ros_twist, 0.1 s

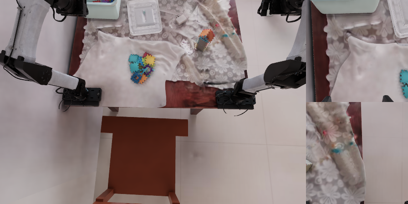R 280 -447 302, 46 -1 -89, 1 -100 2, 95. L 270 331 296, 44 -3 -90, -6 -100 0, 52. Camera -272 11 917, 26 2 -97, 3 -100 -1

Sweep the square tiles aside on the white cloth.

right_twist: {linear: {x: 0.000, y: 0.000, z: 0.000}, angular: {x: 0.00, y: 0.00, z: 0.00}}
right_gripper: {position: 0.095}
left_twist: {linear: {x: -0.056, y: -0.169, z: -0.085}, angular: {x: 0.16, y: 0.17, z: -1.15}}
left_gripper: {position: 0.048}
